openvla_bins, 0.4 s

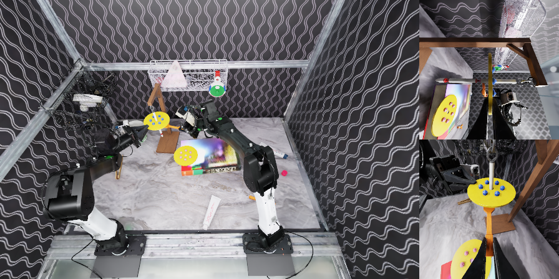R -134 -54 849, -86 9 51, 27 -76 59, 12. L -297 -55 837, 69 -57 45, -2 -63 -78, 5. Camera 867, -1 -63 -78

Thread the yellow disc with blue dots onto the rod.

128 129 129 128 128 128 0 128 128 128 128 128 128 0
